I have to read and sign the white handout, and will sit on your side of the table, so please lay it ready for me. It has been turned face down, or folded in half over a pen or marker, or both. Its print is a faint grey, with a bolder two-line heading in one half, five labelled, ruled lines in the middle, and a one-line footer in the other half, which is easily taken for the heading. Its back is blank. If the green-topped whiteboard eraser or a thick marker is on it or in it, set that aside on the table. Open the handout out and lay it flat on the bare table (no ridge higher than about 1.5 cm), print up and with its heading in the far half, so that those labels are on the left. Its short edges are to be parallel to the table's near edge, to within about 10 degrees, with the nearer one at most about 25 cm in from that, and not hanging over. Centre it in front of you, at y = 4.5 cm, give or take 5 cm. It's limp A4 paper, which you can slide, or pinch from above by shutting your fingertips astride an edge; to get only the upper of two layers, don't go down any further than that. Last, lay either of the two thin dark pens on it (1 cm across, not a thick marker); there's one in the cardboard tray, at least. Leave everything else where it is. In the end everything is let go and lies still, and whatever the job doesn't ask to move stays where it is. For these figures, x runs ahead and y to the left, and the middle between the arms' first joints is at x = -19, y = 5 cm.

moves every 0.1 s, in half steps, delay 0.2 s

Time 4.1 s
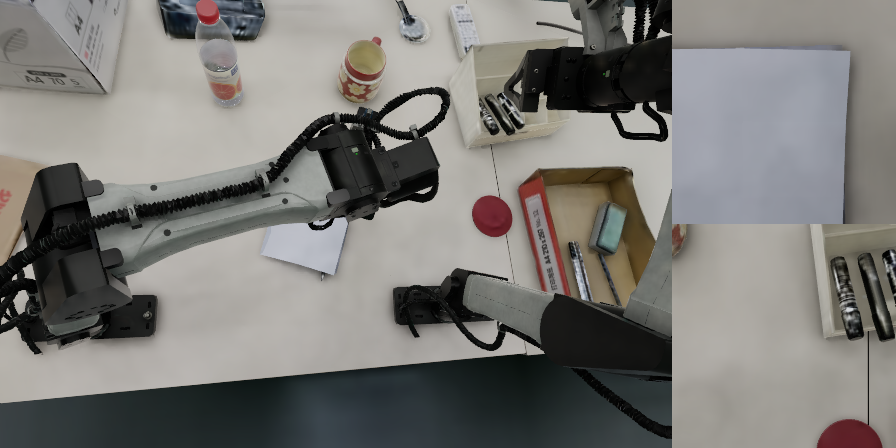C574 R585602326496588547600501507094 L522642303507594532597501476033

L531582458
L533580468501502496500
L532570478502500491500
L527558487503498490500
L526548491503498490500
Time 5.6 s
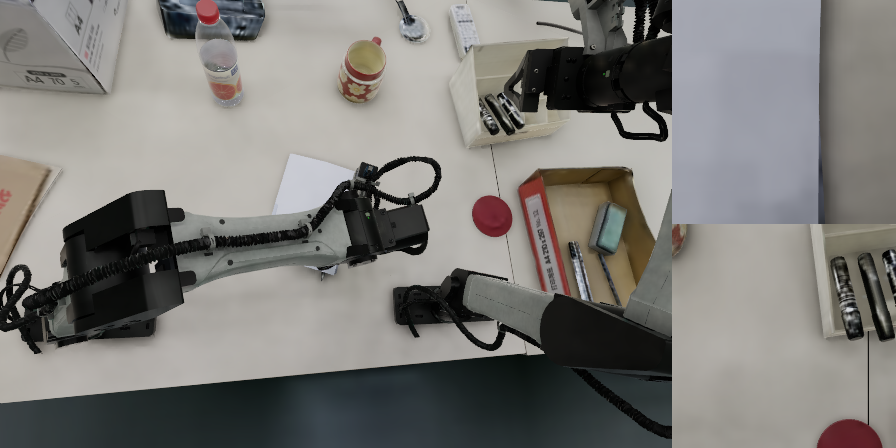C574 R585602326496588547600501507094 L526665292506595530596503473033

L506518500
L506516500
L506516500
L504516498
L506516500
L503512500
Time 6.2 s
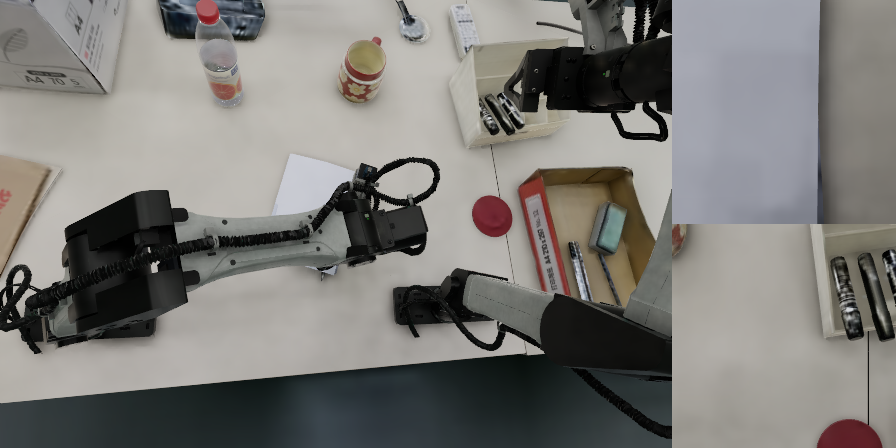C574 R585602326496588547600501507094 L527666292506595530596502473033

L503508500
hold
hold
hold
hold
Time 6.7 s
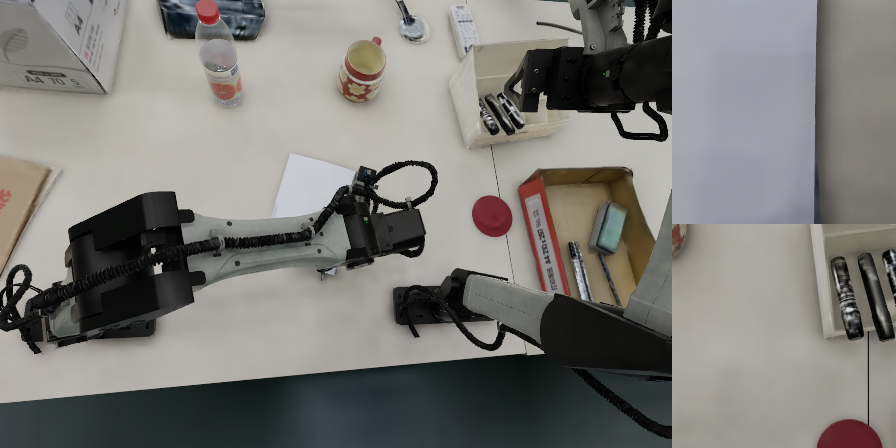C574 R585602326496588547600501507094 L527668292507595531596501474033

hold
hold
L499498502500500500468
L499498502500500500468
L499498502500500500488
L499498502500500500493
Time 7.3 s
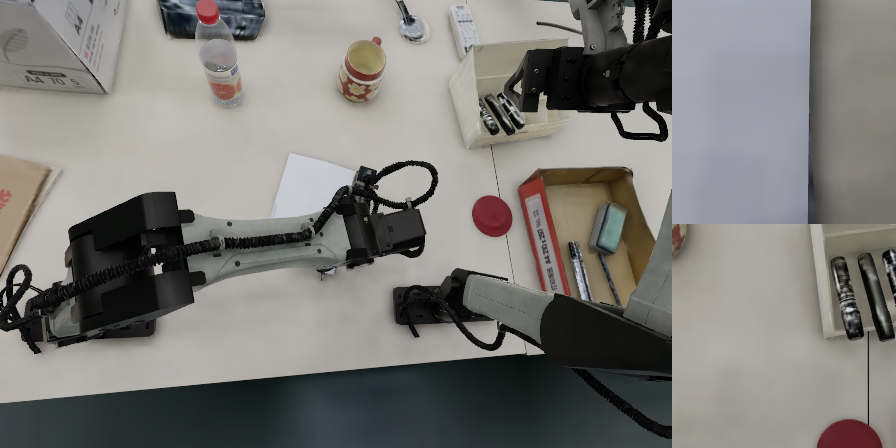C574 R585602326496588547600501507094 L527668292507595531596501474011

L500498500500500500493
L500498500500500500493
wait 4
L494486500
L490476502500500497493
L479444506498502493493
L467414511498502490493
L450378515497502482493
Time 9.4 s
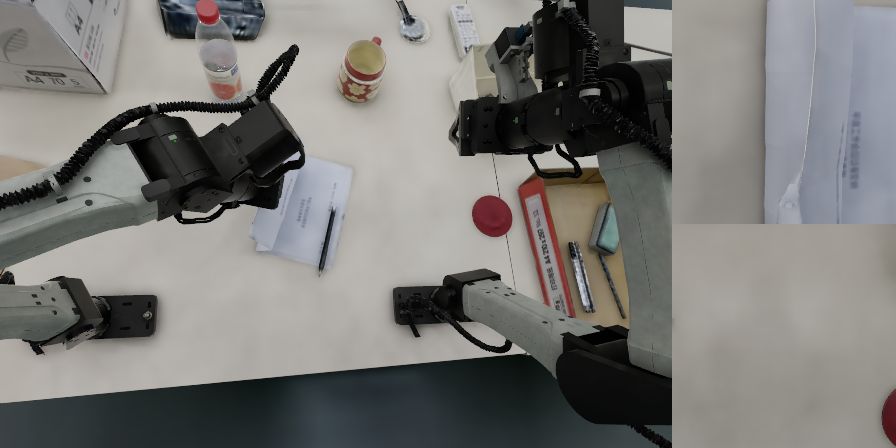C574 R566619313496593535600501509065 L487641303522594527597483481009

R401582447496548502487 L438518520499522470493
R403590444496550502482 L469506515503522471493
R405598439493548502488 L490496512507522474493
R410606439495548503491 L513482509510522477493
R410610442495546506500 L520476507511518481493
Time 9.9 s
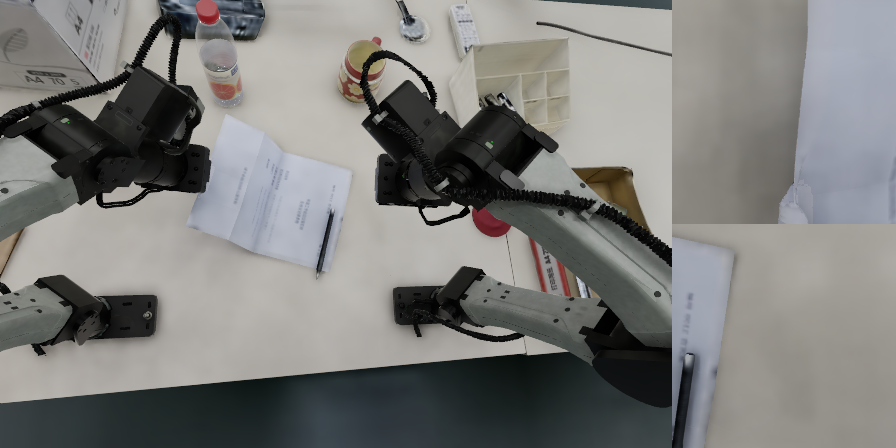C574 R542638298502597526600499497035 L465649307528594521595475485009

R420606452496540507500 L523474507510516482493
R428598462496534507500 L520474504509512484493
R444574473496526507500 L519474503509510484493
R459556480496520507500 L517476504507508485493
R478530489498514506500 L515480505508506488493
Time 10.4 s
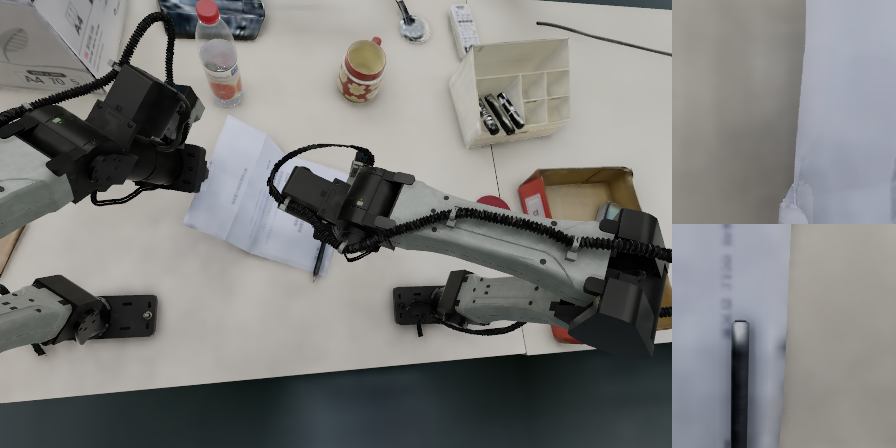C574 R526659286507598520598498479029 L466649308533592520594471479009

R492516491497508503500 L510488503504504493493
R501508493 L506494502
R506508490497502495500
R509506489497502495500
R512506489495502493500
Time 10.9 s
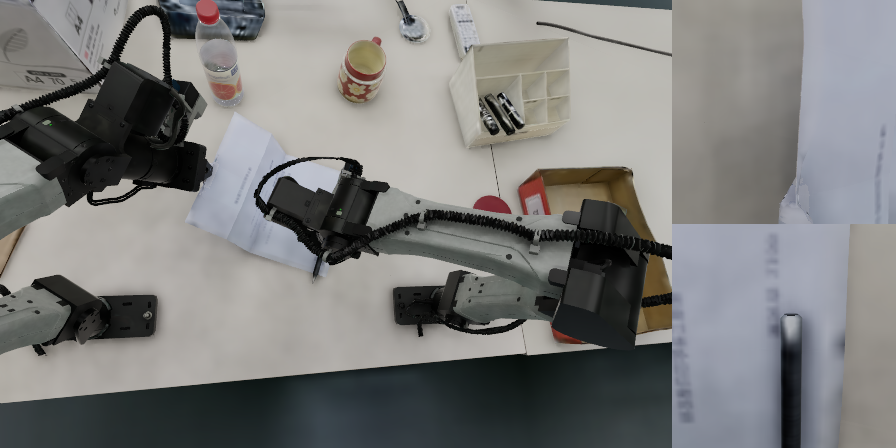C574 R520664286502598520596503473029 L467647308539590522591467475009

R511506491497502495500
R512506492498500493500
R511504493498500493500
R511502496
R510500498
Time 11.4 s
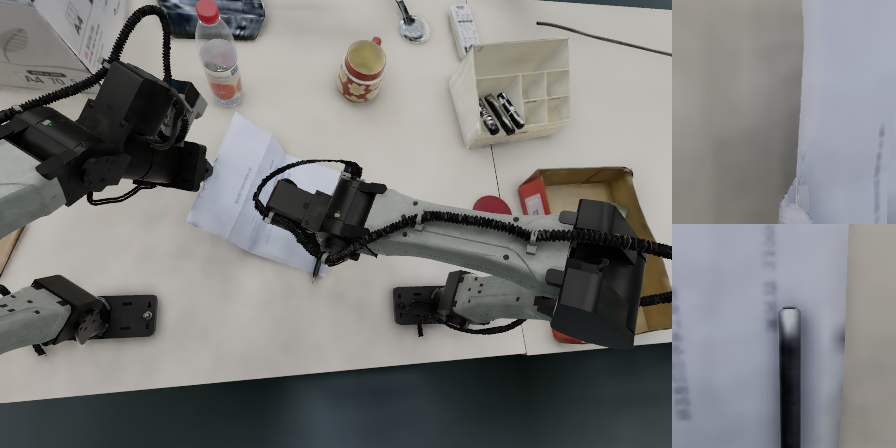C574 R520664285503598519596502472029 L468646308539590522591466475009

R508498499
R506498500
hold
hold
hold
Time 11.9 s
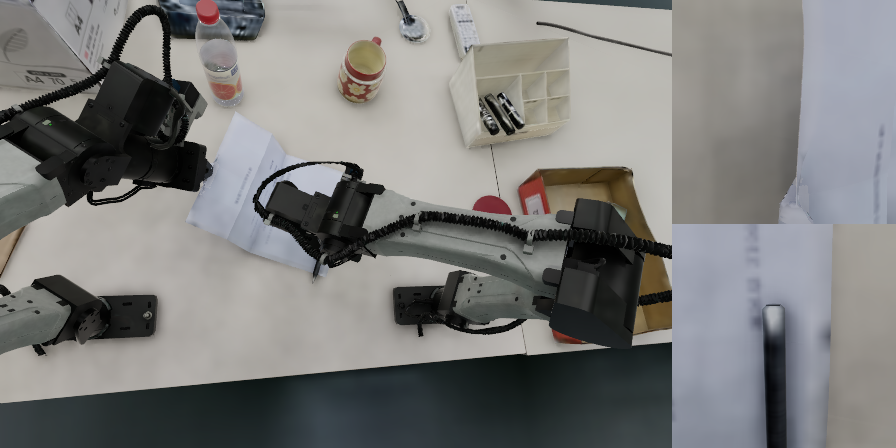C574 R521665284505598518596500472029 L468646308539590522591466475009

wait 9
R496502499500498503500 L492508501500500497493
R493506496500496503500 L483516498
R490518494502492501500 L464538498499500492493
R485530490502490501500 L456560493498504487493
R487532491500490503500 L470550492498508487493
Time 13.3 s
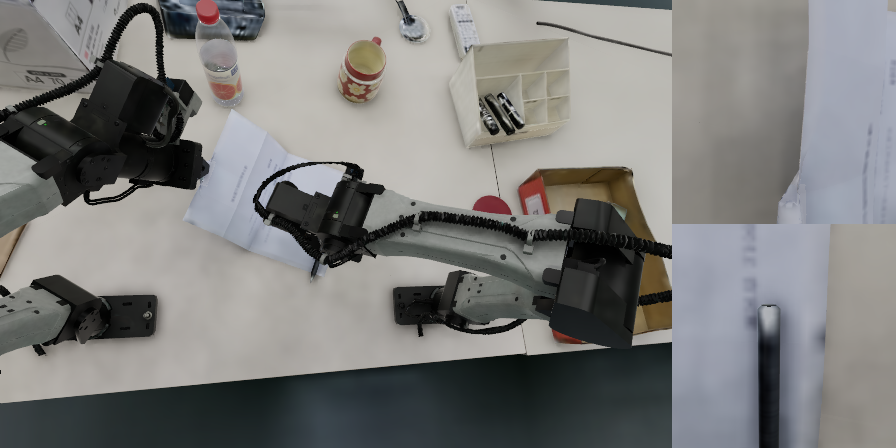C574 R522665284506598518596499472029 L465647309539589523591466478009

R488536495500492503500 L485544495499514486493
R487532500502494504500 L497536503503516484493
R486534498502494504500 L493544502500514484493
R487528497502494504500 L497542497499512489493
R489522498502494504500 L503536497499512489493
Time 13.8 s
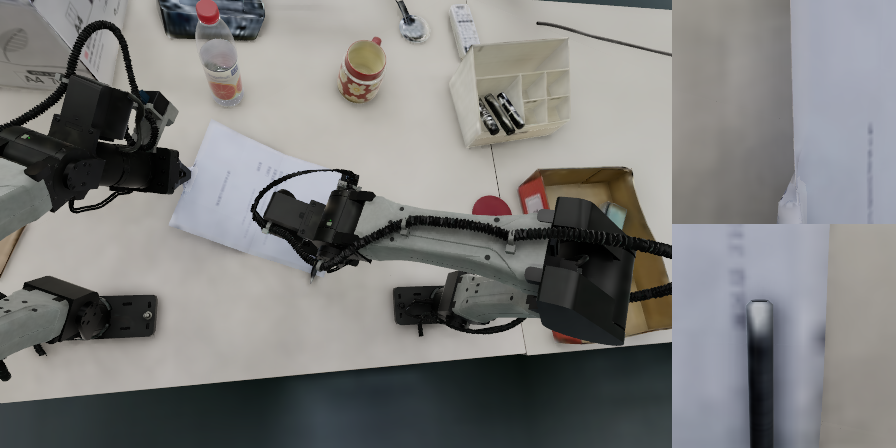C574 R521669282506598518597498475029 L456657309543588523590461481009

R489516501502496504500 L505532497499512489493
R490516499 L504532495498510490493
R493516499 L504532495498510490493
R493514499 L505528494499510492493
R494514500 L505524494498510493493
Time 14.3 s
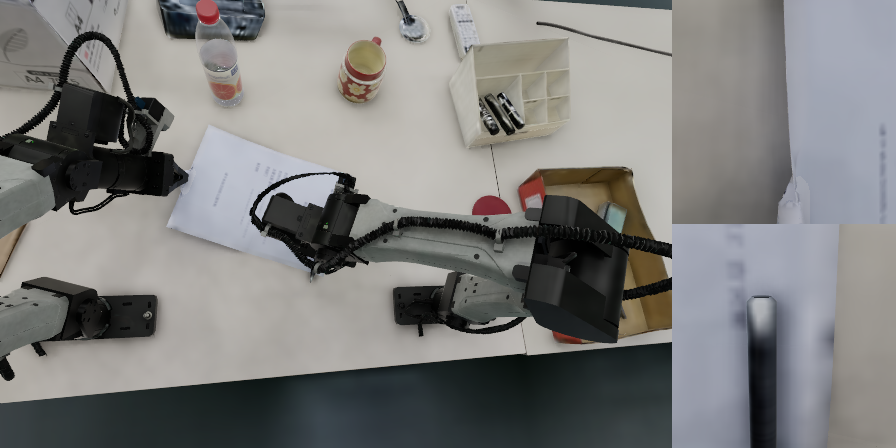C574 R521671282506598518597499475029 L454662310546586522588458480009

R494512500 L507524492498508493493
R496512499 L505526491497508492493
R496510499 L505526488495508493493
R494506500 L506520490495508493493
R494502500 L509514489497508495493
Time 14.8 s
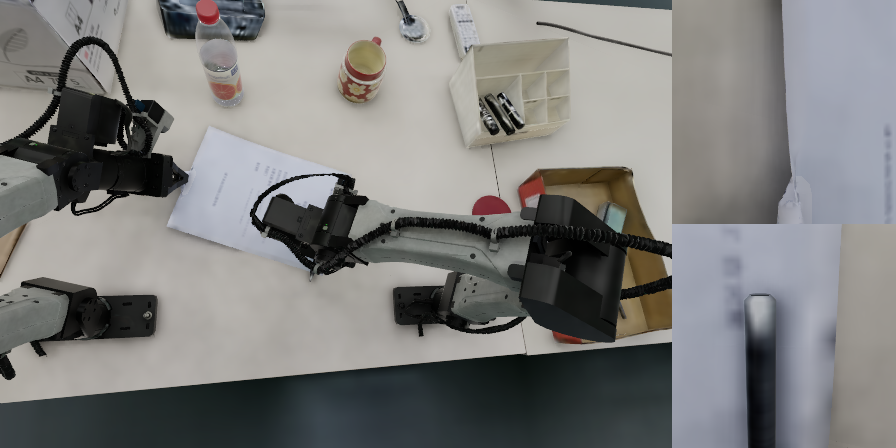C574 R520673282505598518597499475029 L454665311548585522587456479009

R497500500 L508512488497508495493
L508514488495508496493
L506514487495506496493
L506512487495506496493
L505508488495504496493
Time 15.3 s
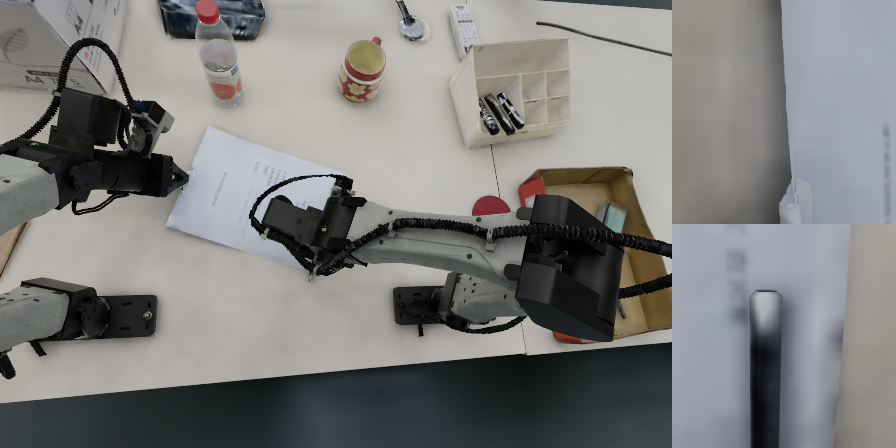C574 R520673282505598519597500477029 L454666311549584522587455478009

L507504492497504497493
L507502492
L507502492
L505500491
L504500493
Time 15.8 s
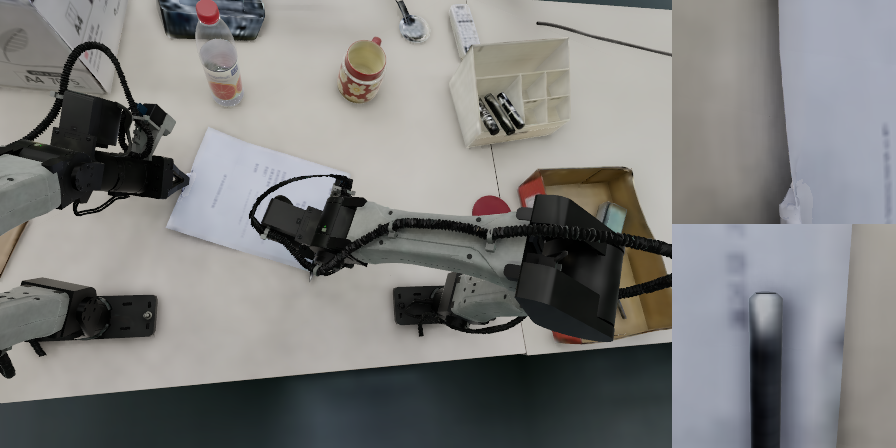C574 R520673282505598519597500477029 L454667310550584521586455477009

L502500494
L502500494
L502500494
L501500496
L501502496
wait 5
R499490502
R499480502
R493474502500500503494
R489468504500502503494
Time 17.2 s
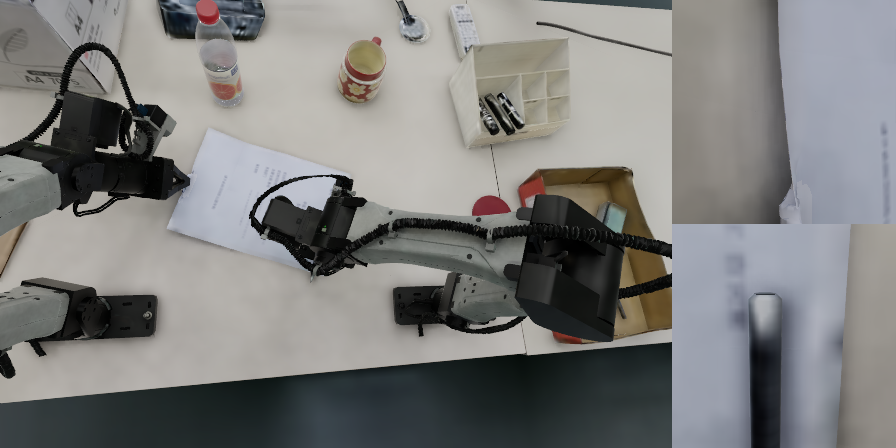C574 R520673282505598518597499477029 L454667310551584520586454477009

R481468507500504503492
R475470508500504506495
R475476508502504507500
R475482508503504508500
R474486509502504510500
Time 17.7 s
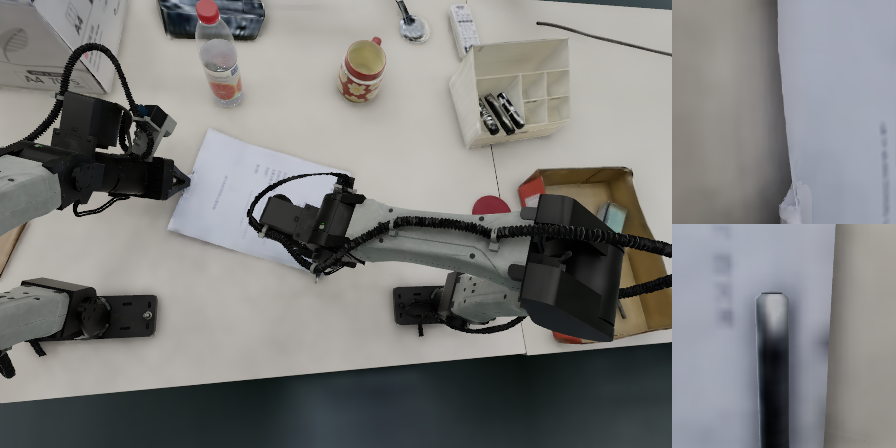C574 R521671282509598517597496477020 L454667310551584520585453477009

R474486509502504510500
R474486509502504510500
R474486509502504510500
R478488507503504508500
R479494506503504508500
R482496506502502507500
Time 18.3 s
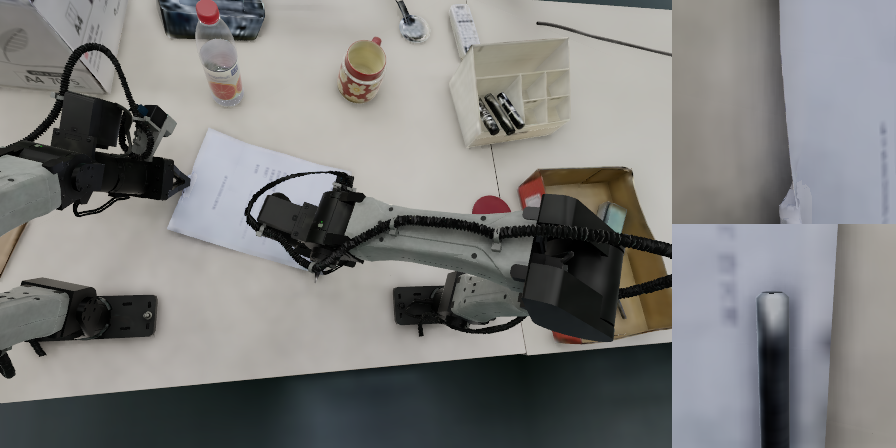C574 R521670282509598517597496477020 L454667310551584520586454477009

R485498505502502507500
R486498504502500507500
R486500504
R489500504
R489500504
R489500504
R489500504
R489500504
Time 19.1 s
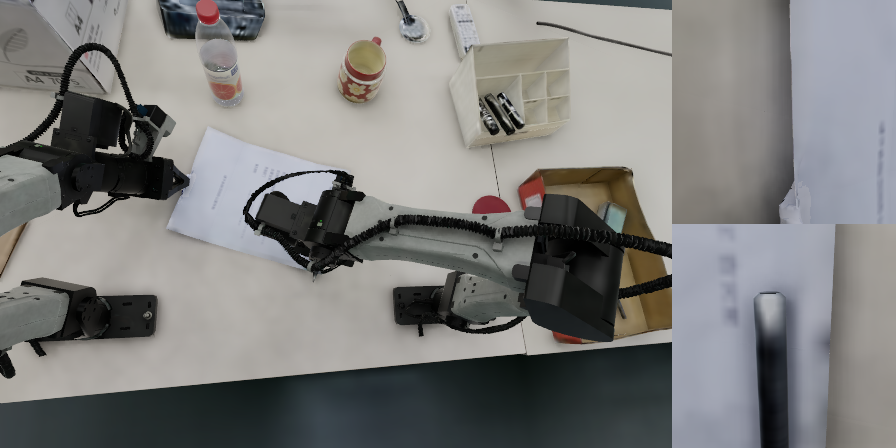C574 R520669282508598518597497475020 L454667310550584520586454478009

hold
R530504489496500486500 L492500506
R540506487494500482500 L489500507
R541506485494500482500 L489500507
R540506487494500482500 L491500508
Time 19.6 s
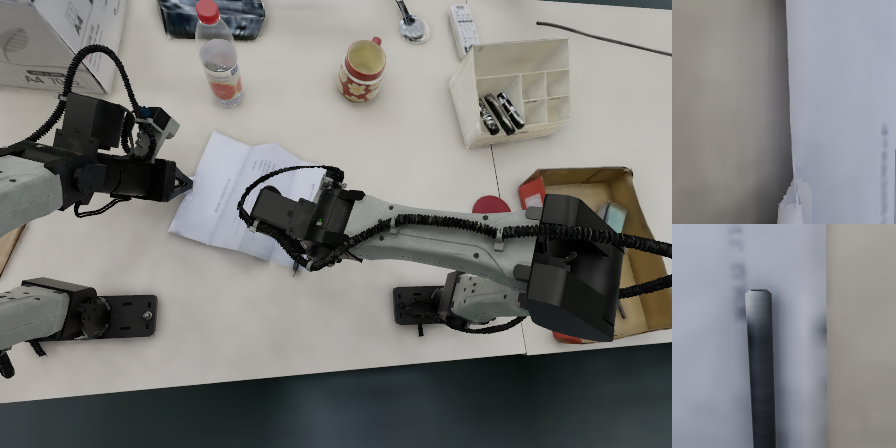C574 R512668285497598521597508475019 L455667309552583518585452476009

R537506487493500484500 L492500506
R530506489496500486500 L492500506
R523504491496500489500 L492500506
R515504495498500493500 L492500506
R508504497 L495500506
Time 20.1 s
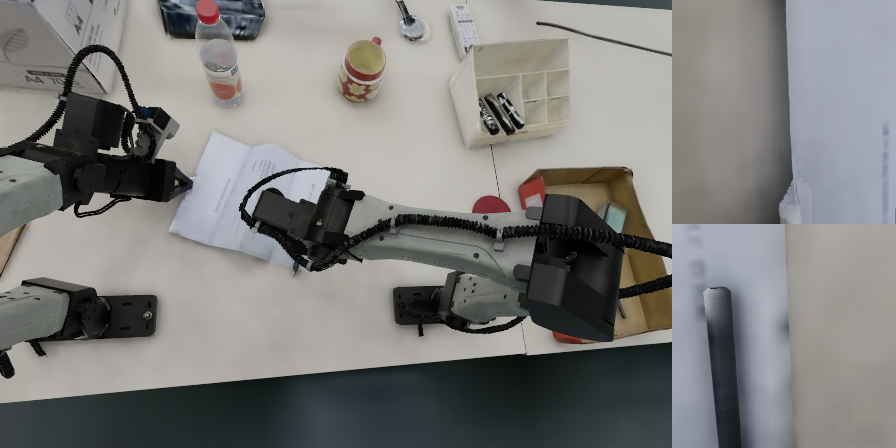C574 R516668283502598519597503475019 L455667309552584518585452477009

R504504498 L496500505
R503504500 L497498503
R501504498 L499498504
R501504498
R501504498
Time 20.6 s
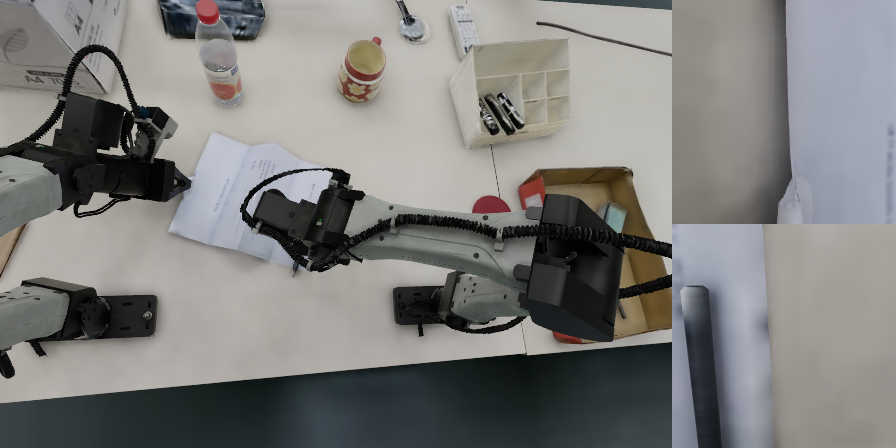C574 R517669283504598519597500475019 L454667309551584519586454477009

R503504500
hold
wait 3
R486498507
R475494510
R460492516
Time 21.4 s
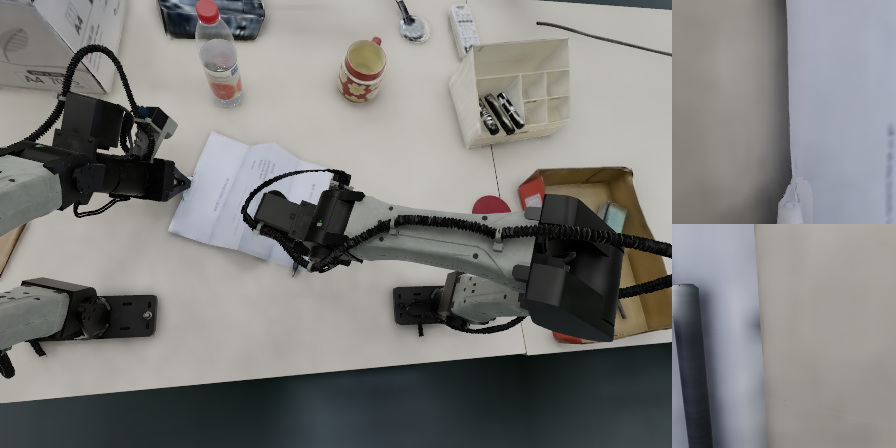C574 R518669283505598518597499475019 L454667309551584519586454477009

R445486521
R445484521502498507500
R463486516
R474492512
R477496512
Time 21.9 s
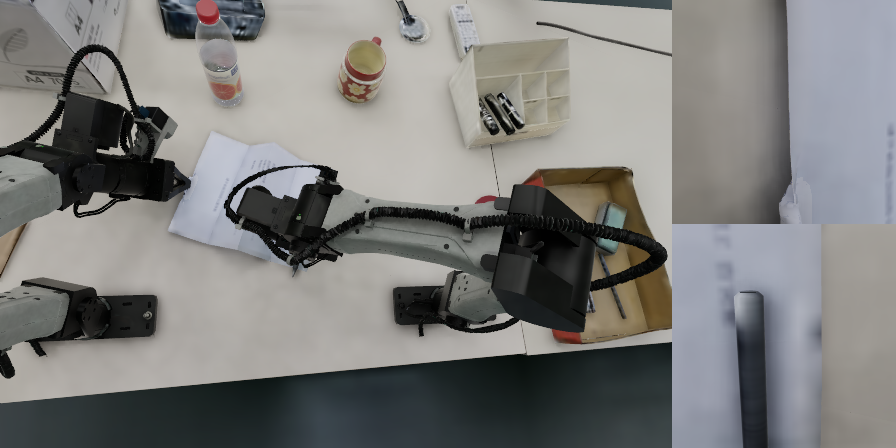C574 R512670284506598518597499475019 L454667309551584519586454477009

R477502512
R477504512
R477506512502498507500
R477506512502498507500
R477510512502498507500
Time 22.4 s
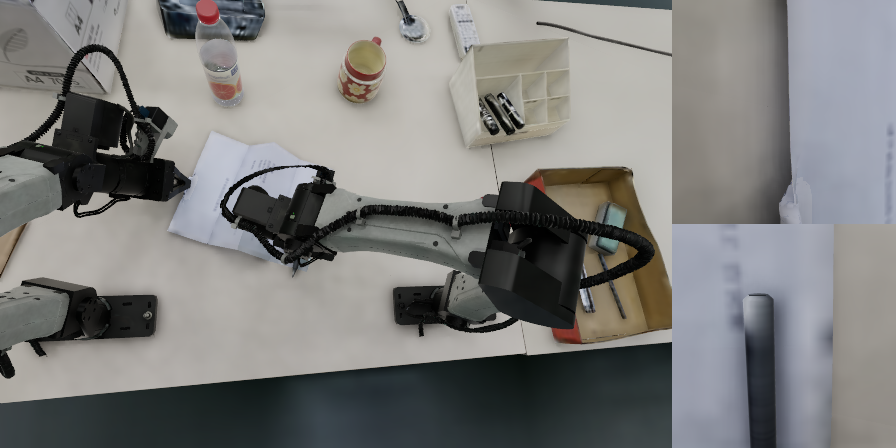C574 R512671285507598518597497475019 L454667309551584519586454477009

R478514510500498506500
R481514510
R485508508
R484500507502498507500
R484498507502498507500
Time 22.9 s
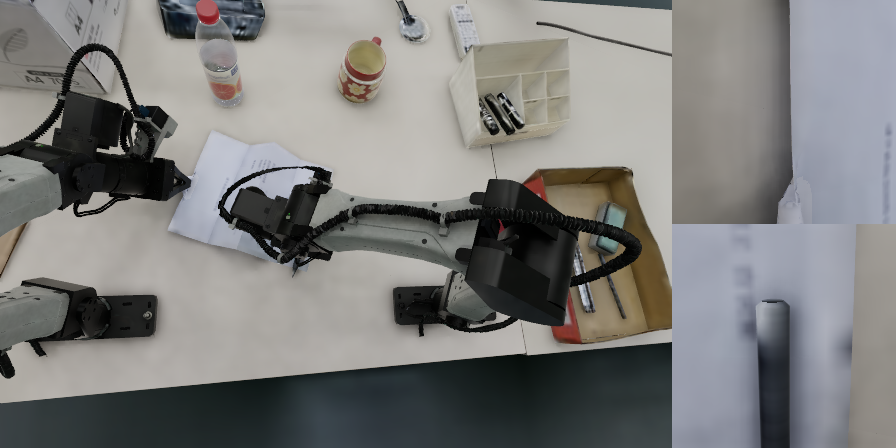C574 R511674285508598518597497475019 L454667309551584519586454477009

R485498508502498507500
R485498508502498507500
R485498508502498507500
R488498505
R489498504
R496498502
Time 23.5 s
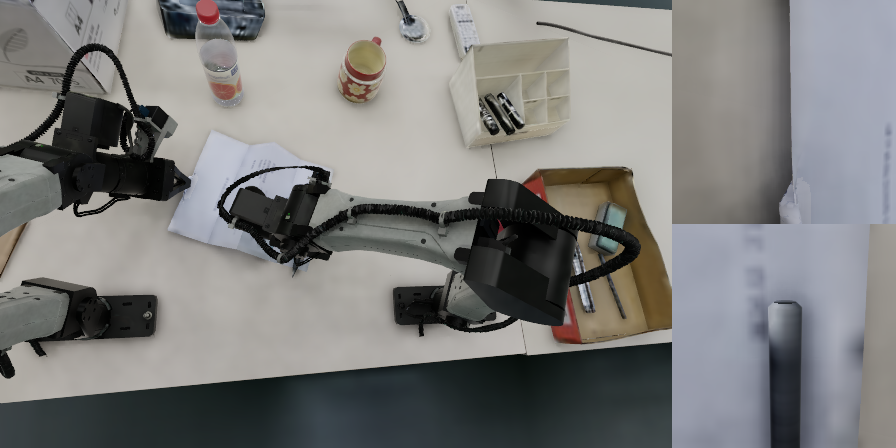C574 R510674285506598518597499476019 L454667309551584519586454477009

hold
hold
R504498498
R504498498
R504498498
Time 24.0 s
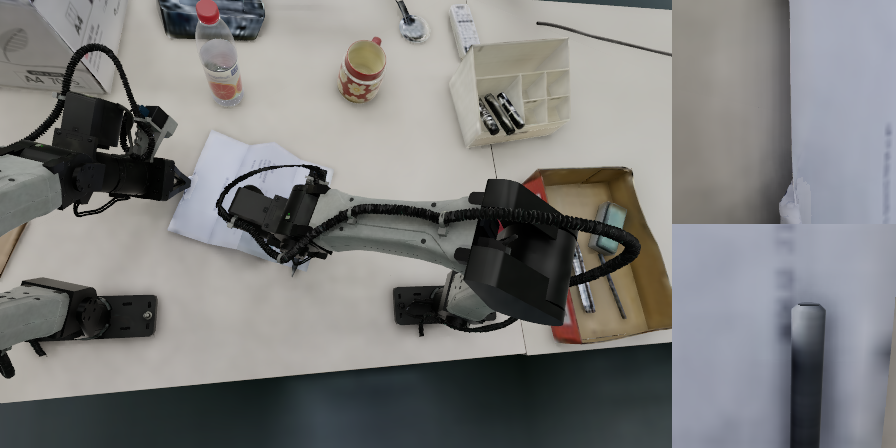C574 R508674286504598519597501477019 L454667309551584519586454477009

R504498498
hold
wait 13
R500498500500500500481
R499498502500500500481
R497498500500500500492
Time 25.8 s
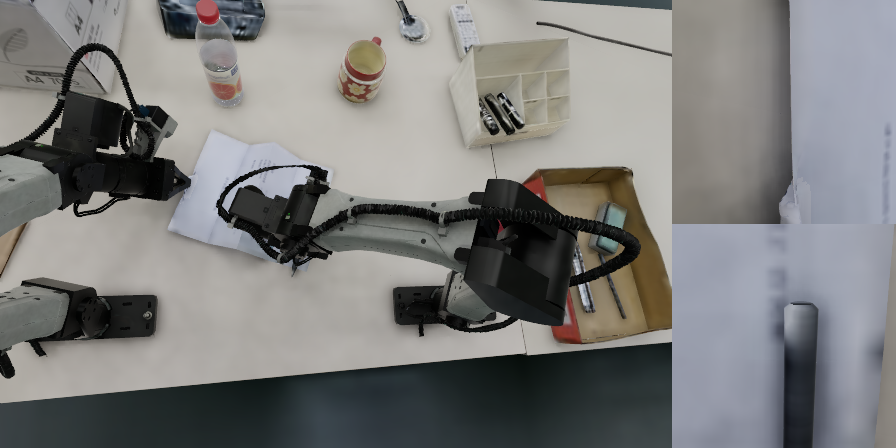C574 R509674286505598519597500477014 L454667309551584519586454477009

R497498500500500500492
R497498500500500500492
R496488502 L494500500
R496478502 L489500501
R508462509 L475500505
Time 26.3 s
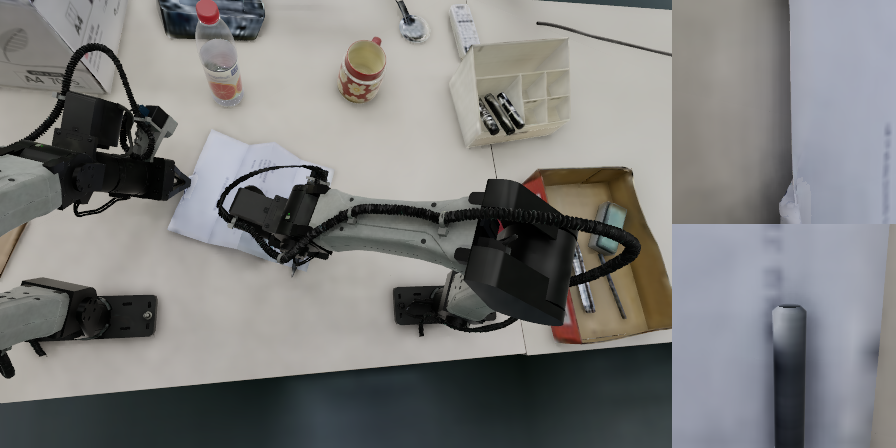C574 R509674285505598518597499477009 L454667309551584519586454477009

R517446517 L465500507
R546438532 L459502505
R570440544 L457502498494504498493
R602458553 L467502490491506498514
R627480551497494495492 L476502485491508498510
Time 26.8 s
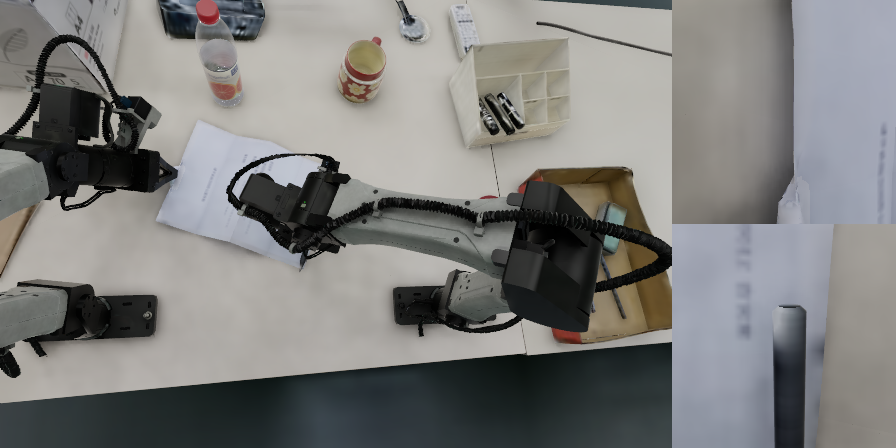C574 R514666289504598519597501475009 L447667314549584524587455478009

R637492552495492493492 L483488483492508501520
R630490551495488496492 L482476482492508501512
R623486553497484497492 L479458479492516506507
R620486553497482497492 L478448476494524510500
R606488546496480499492 L498448459495546512500
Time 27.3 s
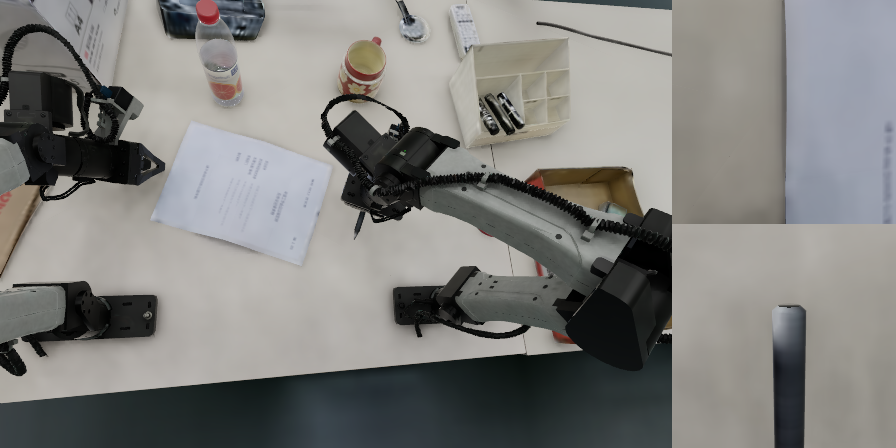C574 R540659302505598520595502468009 L441664316548584524587457476030

R592490540496480499492 L514458441495564515500
R562492526496478499492 L539476418497582519500
R537492521497480500492 L558488402497594521500
R510492516500482503492 L575498388503602524500
R497492516503486505492 L575498388510602525500
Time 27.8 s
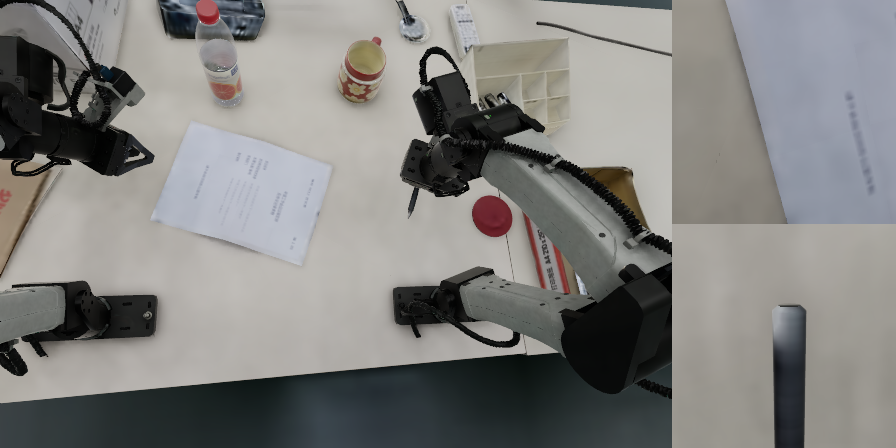C574 R562656310507598517595498470009 L441655315547587515578467447030

R491490516505490507492 L574498389516602521500
R490490518505494507492 L571506390517600520500
R490490518506496505492 L564520392516596519500
R490490518506498505492 L557528394517594517500
R491492516506498505492 L545538404517580514500
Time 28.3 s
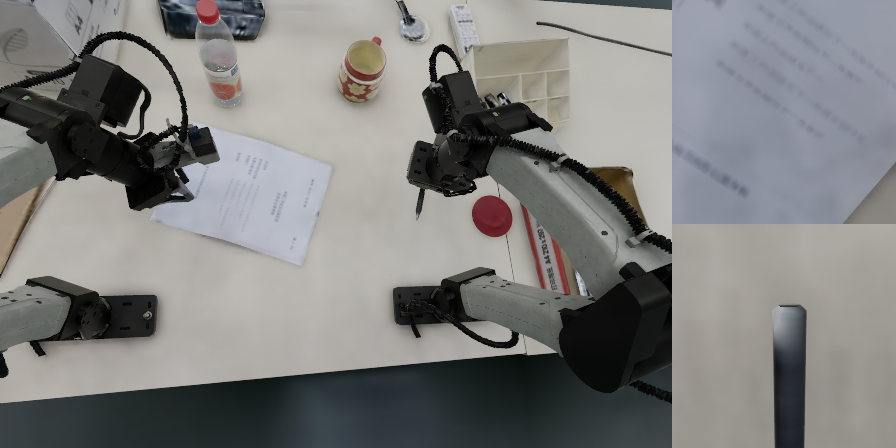C574 R564656310506599515597498476009 L461653300541591498528485405030

R493494515505500504492 L539538420518570510500
R495498512 L524536444518546507500
R497498510 L517530462515530505500
R498500509 L501524477509514505500
R498502506 L495516485506506505500
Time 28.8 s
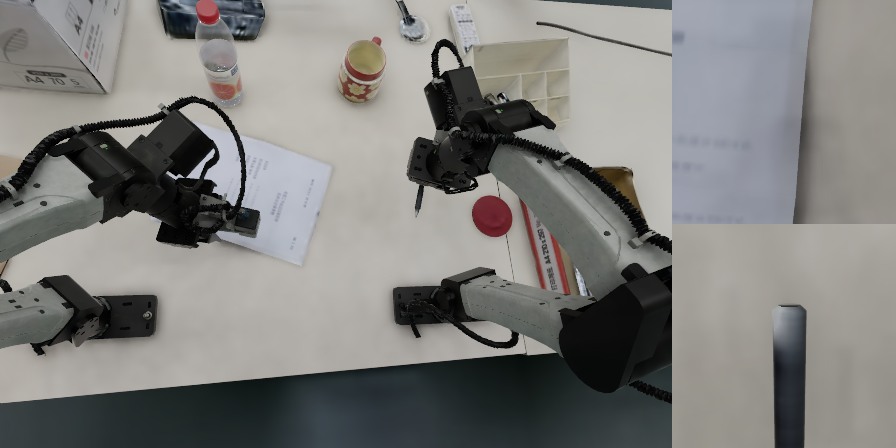C574 R563655311504599517597500477009 L473657285534594490480496402030

R499502504 L488512487503504505500
R499502504 L486512483500502506500
L484512481499502507500
L483512480499502507500
L486510483498502506500
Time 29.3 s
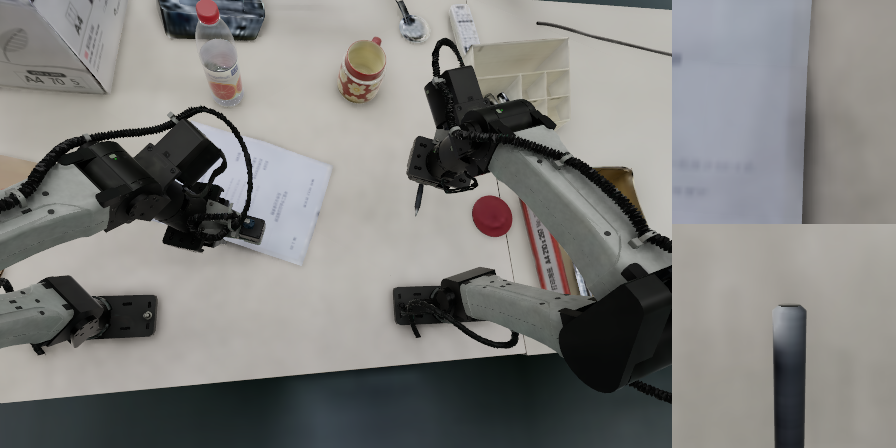C574 R563655312504598517597500477009 L475659285534594493476501403030

L489506488498500506500
L494504492
L495502493
L494502495
L495502496
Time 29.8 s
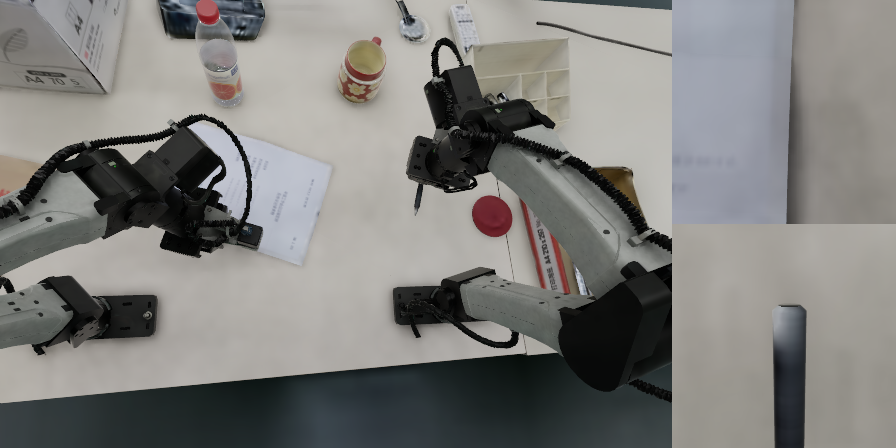C574 R563655312504598517597500477009 L474660284532594493475501403030

L495502496
L495502496
L495502496
L497502497
hold
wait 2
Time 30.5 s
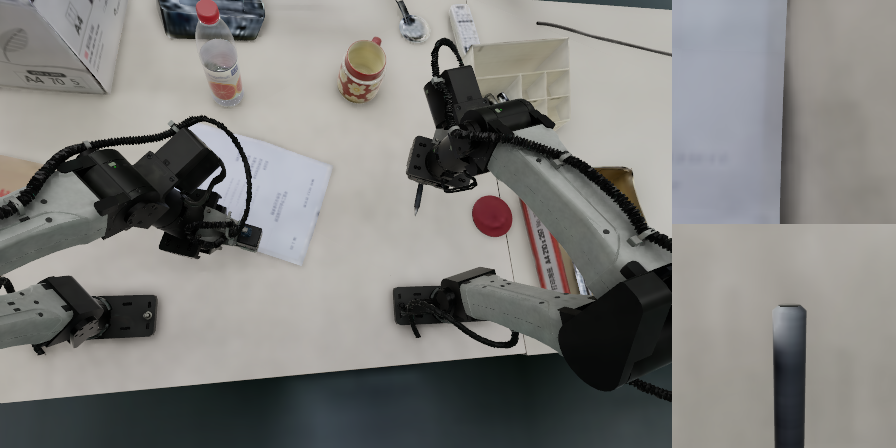C574 R563655312504598517597500477009 L473660283532595492475500403030

L502504501
L503508505
L505518512498502499500
L508528518
L511536518
L514534520
L517528523504504493500
L517520523505504491500
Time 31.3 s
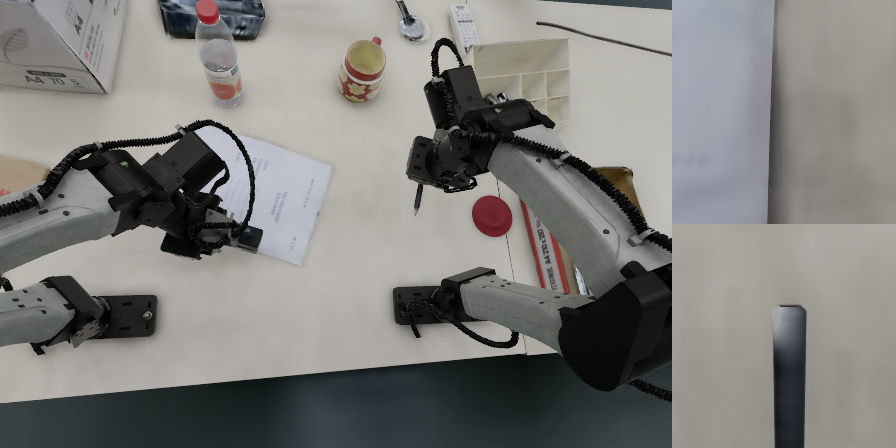C574 R563655312504598517597500477009 L472664283528595489476496403030

L516518521507504492500
L514516517505504491500
L514520515504504493500
L514518515504504493500
L514516515504504493500
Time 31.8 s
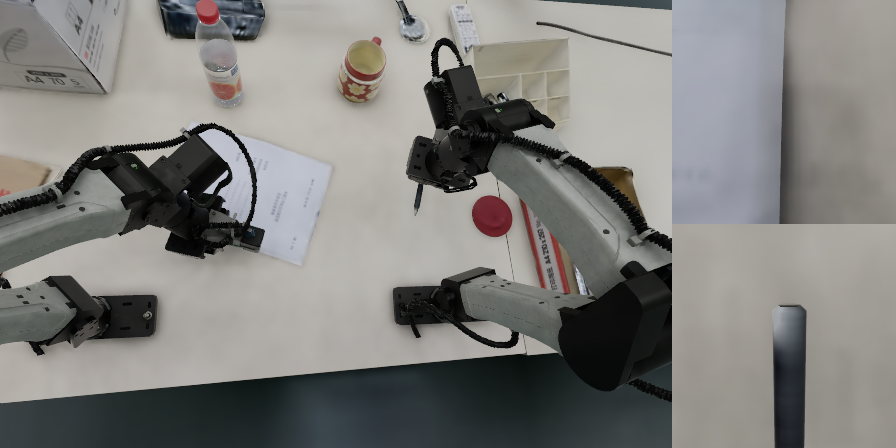C574 R563655312504598517597500476009 L473668284528595489475496403030

L514512515504504493500
L514508515504504493500
L512506513504504493500
L512506513504504493500
L511504512504504493500
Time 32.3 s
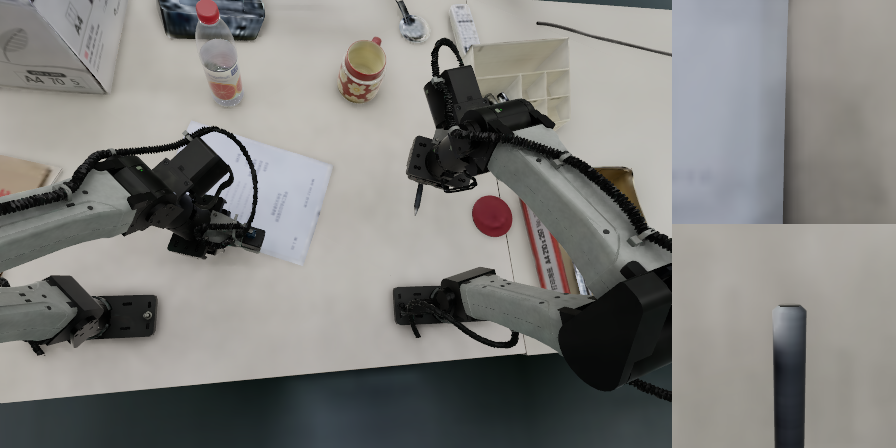C574 R563655312504598517597500476009 L473670284528595489475496403030

L511504512502504494500
L511502509502504494500
L509500505
L507498504
L504498501
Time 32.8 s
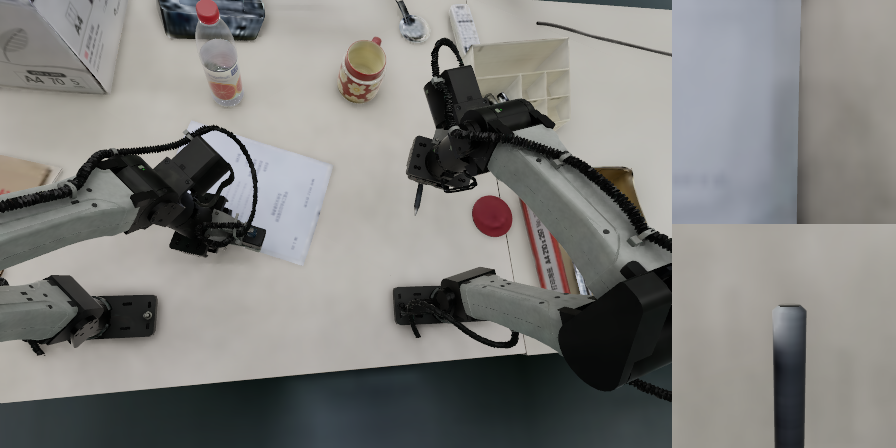C574 R563655312504598517597500476009 L474671285530595490474498403030

hold
hold
hold
hold
L498500499499498502471
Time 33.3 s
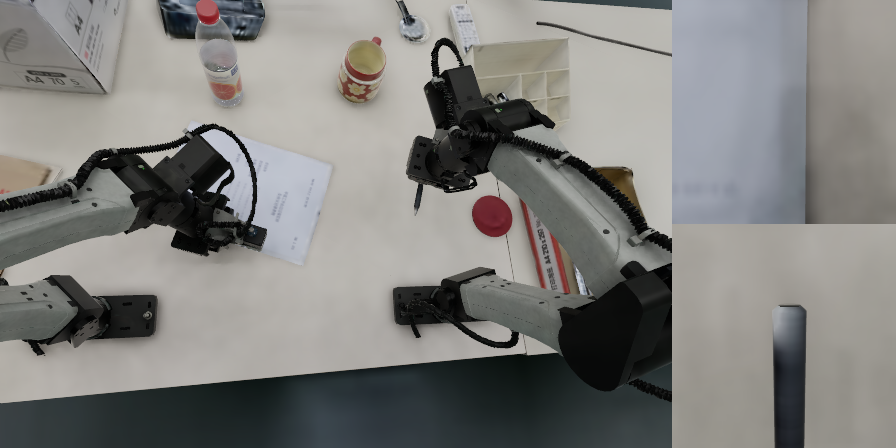C574 R563655312504598517597500476009 L474670285531594490473499404030

L500500500499498502471
L500500500499498502488
L500500500500498500493
L500498500500498500493
L500498500500498500493
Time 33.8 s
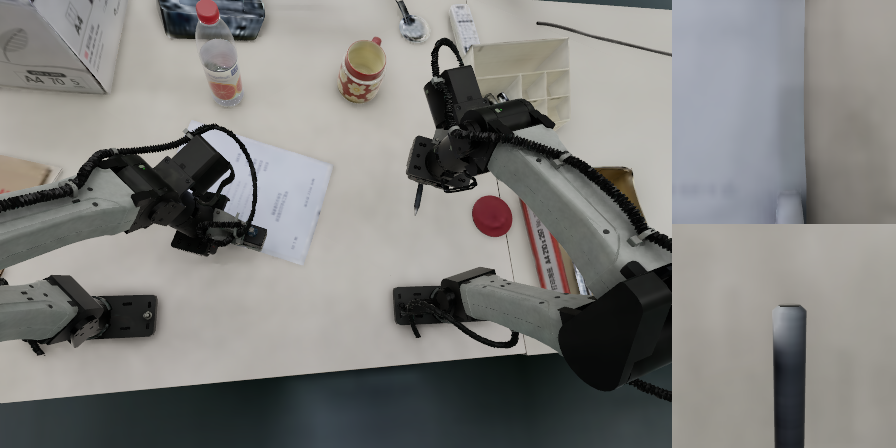C574 R563655312504598517597500476009 L474671285531594490473499404008

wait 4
L508498497500494500493
L516498493500488500493
L534496485502472501493
L549494476503458500493
L567494474504440501493
L578492480506422500493
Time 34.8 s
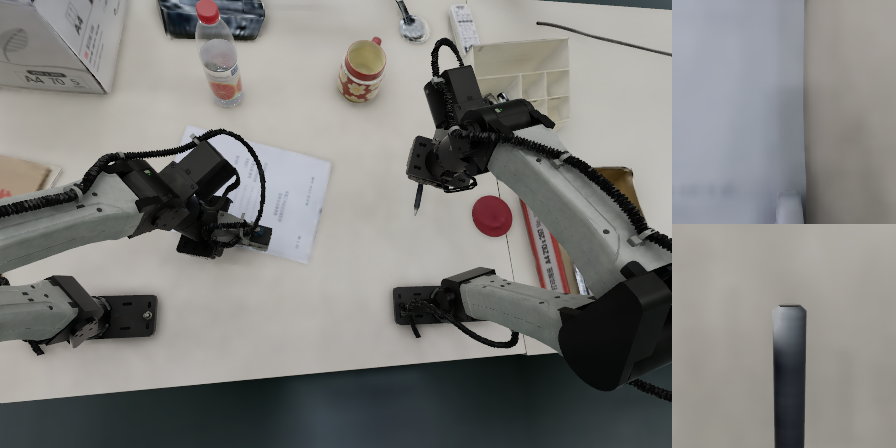C574 R563655312504598517597500476009 L477671283531594490480496402009

L586494489507410501493
L589494500508404499493
L593492514510400498493
L595490524511398496493
L593488530512396495493
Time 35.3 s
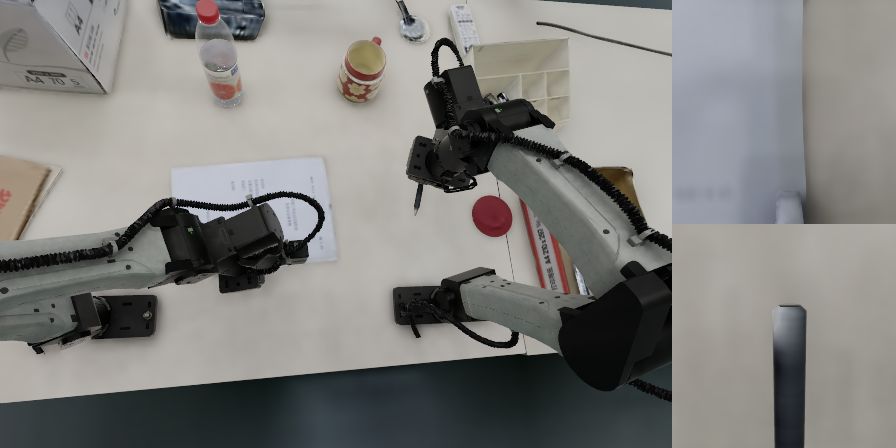C574 R563655312504598517597500476009 L491671273528596501519496402009

L587488530512398495493
L576490531513400498493
L561490531510402501493
L548494533510404503493
L535496533510406506493
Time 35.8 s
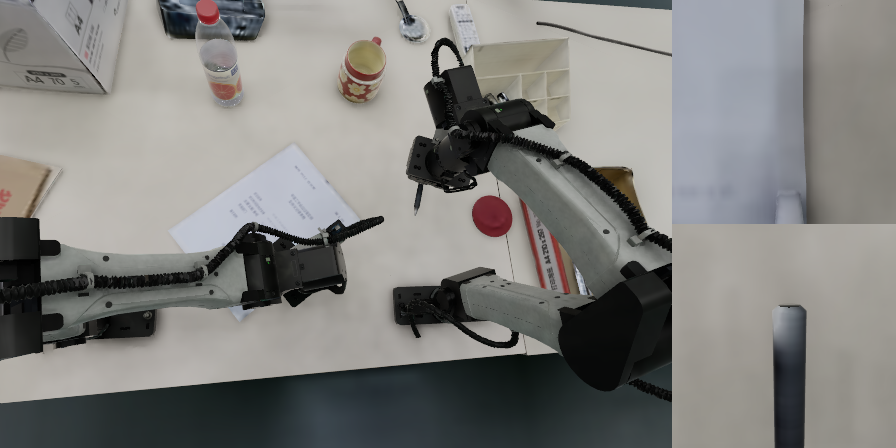C574 R563655312504598517597500476009 L511671274524595518569496427009

L525498532511406509493
L516498530512408510493
L504498530511416512493
L493498526512426513493
L482500521511444515493
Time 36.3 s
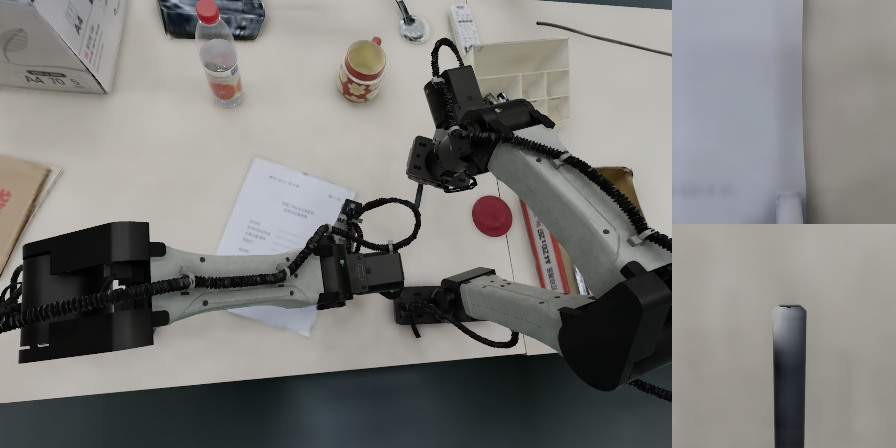C574 R563655312504598517597500476009 L524670278512596527597495475009

L477500517511458515493
L473500513511474515493
L475500513511486515493
L478500513512492513493
L481500513512496513493
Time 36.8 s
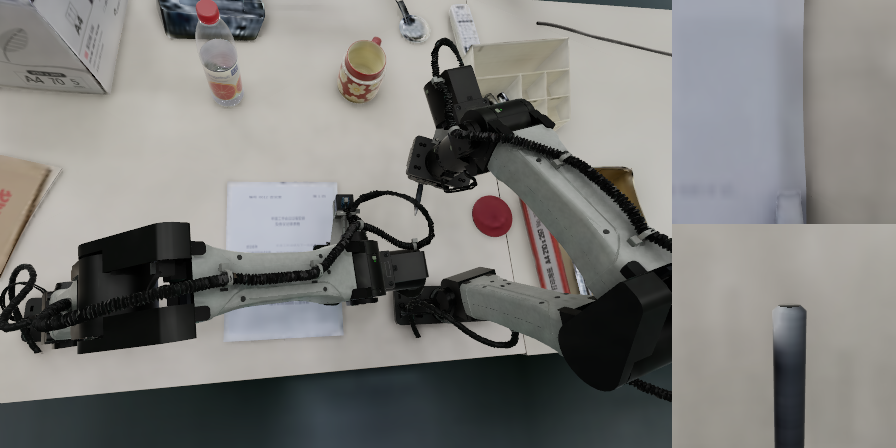C574 R563655312504598517597500476009 L525670279502596528600496505009

L484500513512498513493
L484500513512500513493
L487500512511500512493
L489498509509502508493
L496498505506502505493
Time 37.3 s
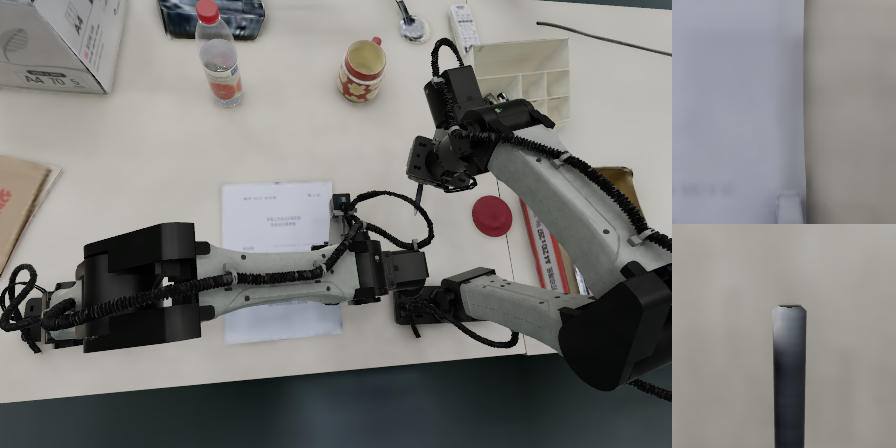C574 R563655312504598517597500476009 L524670280498595530600499508009

L499498502
hold
hold
hold
hold
